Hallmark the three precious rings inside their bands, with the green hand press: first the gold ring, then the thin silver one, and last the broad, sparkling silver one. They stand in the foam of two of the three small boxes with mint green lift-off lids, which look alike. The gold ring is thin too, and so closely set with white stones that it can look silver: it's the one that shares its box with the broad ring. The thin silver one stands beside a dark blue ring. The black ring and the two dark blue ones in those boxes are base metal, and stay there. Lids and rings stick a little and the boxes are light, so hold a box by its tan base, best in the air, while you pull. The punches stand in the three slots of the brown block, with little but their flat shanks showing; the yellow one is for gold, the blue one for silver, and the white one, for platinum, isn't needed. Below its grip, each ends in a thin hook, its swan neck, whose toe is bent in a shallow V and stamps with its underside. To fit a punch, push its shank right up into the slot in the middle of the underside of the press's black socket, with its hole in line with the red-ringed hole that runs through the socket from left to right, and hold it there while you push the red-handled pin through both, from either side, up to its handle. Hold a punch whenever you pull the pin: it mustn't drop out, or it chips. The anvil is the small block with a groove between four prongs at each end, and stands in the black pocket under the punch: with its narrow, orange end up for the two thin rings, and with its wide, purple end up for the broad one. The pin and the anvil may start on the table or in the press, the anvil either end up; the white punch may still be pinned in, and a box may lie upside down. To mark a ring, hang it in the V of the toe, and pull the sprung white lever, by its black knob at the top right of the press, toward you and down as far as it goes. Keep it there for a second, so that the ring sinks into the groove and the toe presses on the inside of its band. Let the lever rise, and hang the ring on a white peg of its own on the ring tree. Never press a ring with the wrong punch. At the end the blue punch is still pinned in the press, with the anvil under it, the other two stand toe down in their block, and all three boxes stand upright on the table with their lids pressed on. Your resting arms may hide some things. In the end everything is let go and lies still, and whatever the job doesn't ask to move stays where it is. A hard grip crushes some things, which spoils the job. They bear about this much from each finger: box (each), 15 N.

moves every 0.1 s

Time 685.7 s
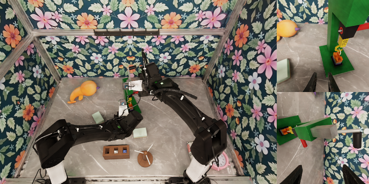C551 R503653387464561571499424565068 L481691369485540590599501516020

R477458558540469503500 L534529533518478501500
R475478549531475502500 L525525528516482502500
R477490541524480501500 L518521522513485502500
R484485524518486502500 L505512510509490503500
R490475512515491503500 L498505502506493504500
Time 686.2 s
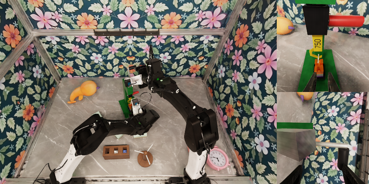C551 R497655403447545572485412545068 L493700380471528592595494531020

R495468506513494504500 L492503497503495505500
R497472505511496504500 L493503496502496505500
R498476504509497504500 L493504496502496505500
R500479504508498504500 L494504496501496506500
R500482504507499503500 L495505497501497505500
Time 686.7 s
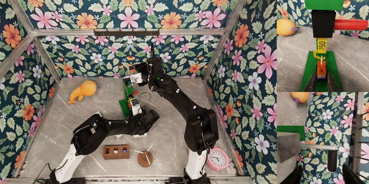C551 R496651405443539573486409538068 L492699380468525591594495534020

R501486502505499502500 L497506497500498504500
R500490500503500501500 L498506497499499503500
R501493499 L499504498
R501495499
R501496499
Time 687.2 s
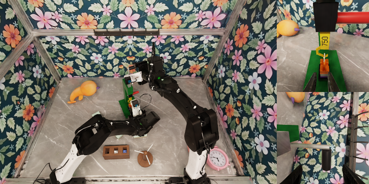C551 R496649405442536573487407535068 L491701379466525591593499536020

R501497499
R501497499
R501497499
R501498499
R501498499
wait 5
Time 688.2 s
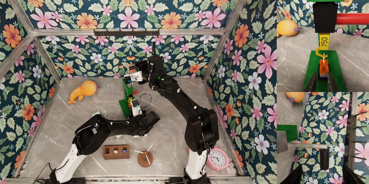C551 R496648405442535574487407535068 L491701379466525591593498536020

hold
hold
hold
hold
R500501500500500500492
R500501500500500500492
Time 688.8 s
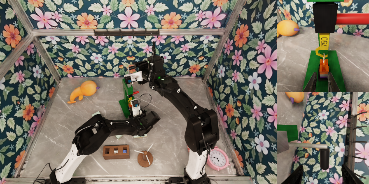C551 R496648405442536573487407535063 L491701379466525591593498536020

R500501500500500500484
R500501500500500500484
R500501500500500500485
R500501500500500500493
hold
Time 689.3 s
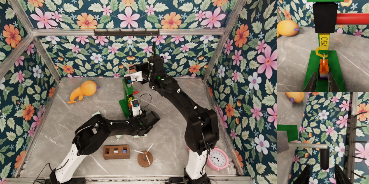C551 R496648405442536573487407535041 L491701379466525591593498536020

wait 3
R496501507501500501500
R491502513502500501500
R488504518
R486508523
R488517520
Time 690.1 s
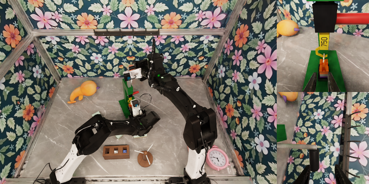C551 R495644408442532575489406531041 L492701379466525591593498536020

R490522514
R492519509
R492515507
R492514507
R492514507
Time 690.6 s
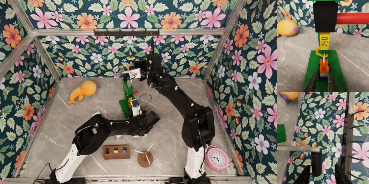C551 R494646410442532575488406532041 L492701379466525591593498536020

R493513506
R496510504
R499503502
R500498500
R501496500
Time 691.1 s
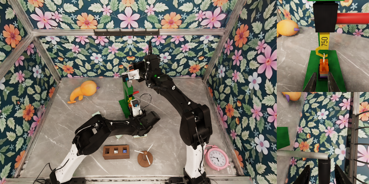C551 R492650411442534574488407533041 L492701379466525591593498536020

R500498500
R501498499
hold
R501499499500500500494
R501499499500500500494
R500499499500500500488
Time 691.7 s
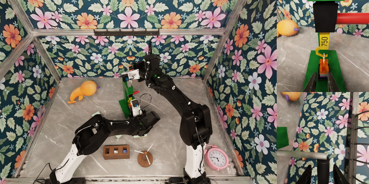C551 R492649411442534574488406533036 L492701379466525591593498536020

R500499499500500500488
R500499499500500500488
R500499499500500500488
R500499499500500500488
R501500499500500500490
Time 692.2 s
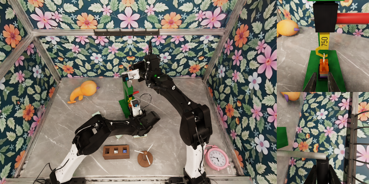C551 R492649411442534574488406533019 L492701379466525591593498536020

R501500499500500500494
R501500499500500500494
R501500499500500500494
R500500499500500500504
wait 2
R505499489
R509498480
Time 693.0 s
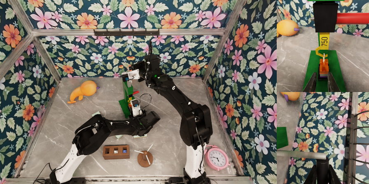C551 R493649411442533575488406532019 L492701379466525591593498536020

R512499470501500500500
R514500465
R514505465
R513509467
R511511472
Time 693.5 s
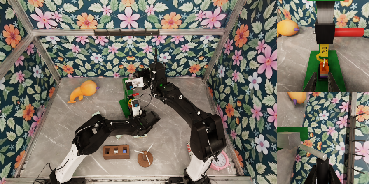C551 R498650399442533575488406532019 L492701379466525591593498536020

R509512476501500501500
R507513479
R507514481
R505515484
R504517486
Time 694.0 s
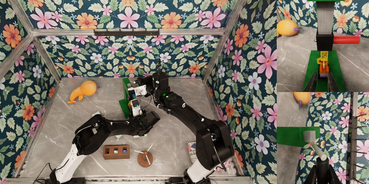C551 R501656392442531576489405530019 L492701379466525591593498536020

R503520489498499499500
R502523491496499499500
R502520493496499498500
R502519493495500498500
R502519494494500498500
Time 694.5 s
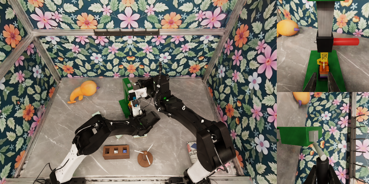C551 R501658390442528576491404528019 L492701379466525591593498536020

R501519494494500497500
R501519494494499497500
R501519494494499497500
R501518494494499498500
R501516495494500498500
R500514497495500498500
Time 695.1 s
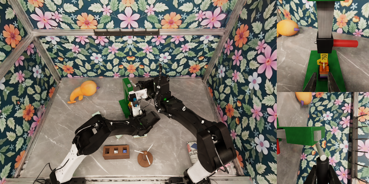C551 R502660389442529576490405529019 L492701379466525591593498536020

R500511498496500498500
R500510498496500498500
R500510498496500498500
R500509498497500499500
R500508499497500499500
R500508499497500499500
R500508499497500499500
R500508499497500499500
R500508499497500499500
R500507499
R500507499
R500507499
R500507499
R500507499
R500507499
R500507499
R500507499
R500507499
R500507499
R500507499
R500507499
R500507499
R500507499
R500502499
R500496499
R499493501
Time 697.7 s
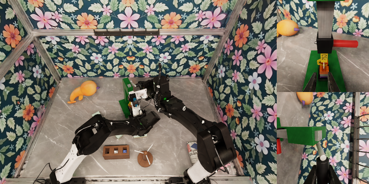C551 R502660389443532576489406531019 L492701379466525591593498536020

R498489503
R495481511499499499500
R491474520
R487468530
R483466539505498502500
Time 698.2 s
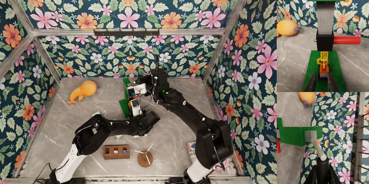C551 R500655393444539573487409538019 L492701379466525591593498536020

R481472545506498502500
R480480547506498502500
R481488545505498502500
R483494541505498502500
R488498528504498502500
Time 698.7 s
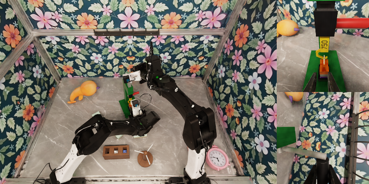C551 R494649408444536575488407535019 L492701379466525591593498536020

R492499517504498502500
R496498510504498501500
R496497509504498502500
R496497509503498501500
R496498509503498501500
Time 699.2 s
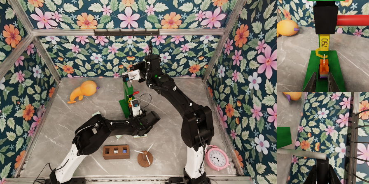C551 R493649410444535575488407535019 L492701379466525591593498536020

R497498507503498501500
R498498504503498501500
R499498502
R498497501
R498498500
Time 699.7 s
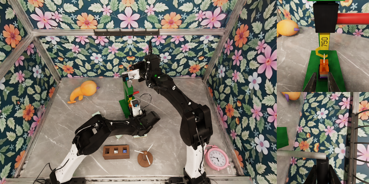C551 R493649411443534575488407534019 L492701379466525591593498536020

R498497500
R499498501
R499497501
R499498501
R499498501
R499498501
R499498501
R499498501501501500522 L499498507
